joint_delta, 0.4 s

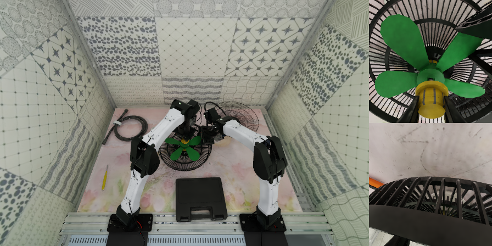R joints 28 116 94 -44 -18 113, 397 -32 98, 17 44 -88, -97 -10 -24, 55. L joints -35 128 131 -88 -1 -6, 368 54 155, 6 -4 -100, -48 -87 1, 31. Camera -109 61 875, 63 -1 -78, 0 -100 1

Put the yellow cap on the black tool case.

R500500500500500500490 L453381337521499441488
